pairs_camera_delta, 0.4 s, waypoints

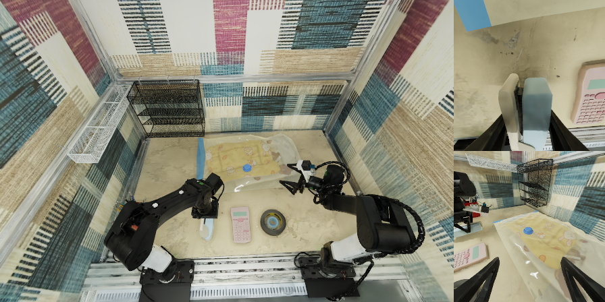R 263 100 845, -84 -29 46, 52 -67 53, 93. L -82 280 832, 6 62 78, 100 -1 -8, 54. Camera 874, -2 -64 -77

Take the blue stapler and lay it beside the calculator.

R: position x=+6 y=+11 z=+10 rotation rx=-3.1 ry=+1.6 rz=+1.4 grip=+1 | L: position x=-8 y=+20 z=+13 rotation rx=-2.6 ry=-2.8 rz=+1.2 grip=-6
